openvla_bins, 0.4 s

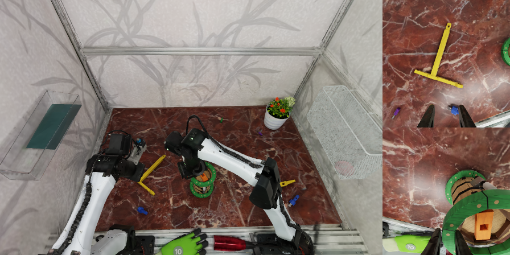R 4 198 797, -1 63 77, 93 -27 23, 17. L -207 167 768, 14 27 95, 94 26 -21, 29. Camera 885, 1 -63 -78

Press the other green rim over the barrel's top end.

128 128 128 128 128 128 29 128 128 128 128 128 128 79
